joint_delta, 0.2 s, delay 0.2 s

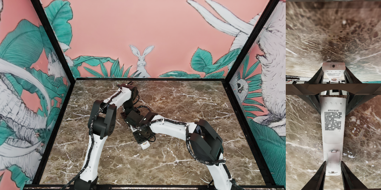R joints 57 124 96 -53 5 25, 265 61 37, 16 8 -98, 50 -86 1, 36. L joints -24 139 114 -80 15 -49, 364 120 17, -33 -16 -93, 50 -86 -3, 48. Camera -109 61 881, 63 0 -78, 1 -100 0

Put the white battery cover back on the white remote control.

R500503502497496497499 L500505494519502490482
